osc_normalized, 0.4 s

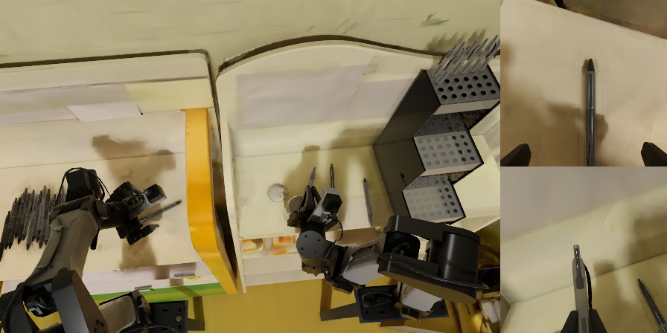R 262 -113 103, 99 -11 -10, -13 -95 -28, 10. L 257 302 53, 34 -41 -85, -89 -42 -16, 91. Camera -37 50 876, 44 -2 -90, -7 -100 -1

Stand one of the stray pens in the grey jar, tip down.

[-0.042, 0.031, -0.068, -0.058, 0.031, 0.045, 1.00, 0.000, 0.000, 0.000, 0.000, 0.000, 0.000, -1.00]
